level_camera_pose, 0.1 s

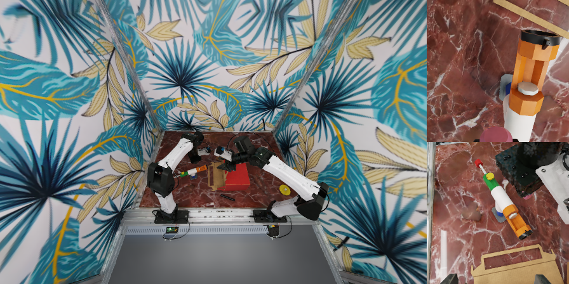R 45 595 328, -75 65 13, 16 0 99, 55. L -111 726 410, 1 100 1, 45 1 -89, 20. Camera 890, 1 78 63, 100 -2 0
R511649332425565513516500599055 L472682353501600501545501411020

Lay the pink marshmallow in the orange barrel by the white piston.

R511649332425564513516499599056 L475680351499600500544501410014
